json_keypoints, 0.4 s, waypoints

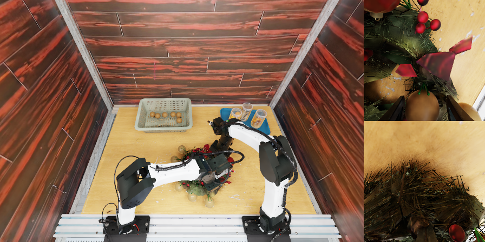R 296 -124 67, -18 16 -97, -61 -79 -2, 0. L 170 -81 82, 14 -30 -95, -90 -43 0, 56. Camera -126 55 892, 64 1 -77, 0 -100 -1
{"right": {"points": [317.4, -143.3, 183.8, 302.3, -116.1, 67.5, 290.1, -131.9, 67.1]}, "left": {"points": [153.3, -45.1, 195.5, 135.6, -96.8, 82.2, 204.0, -64.3, 81.9]}}

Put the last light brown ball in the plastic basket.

{"right": {"points": [319.4, -143.4, 154.8, 303.3, -120.8, 37.6, 290.8, -137.2, 37.9]}, "left": {"points": [153.8, -44.8, 195.3, 142.0, -93.7, 81.8, 199.4, -66.3, 81.9]}}
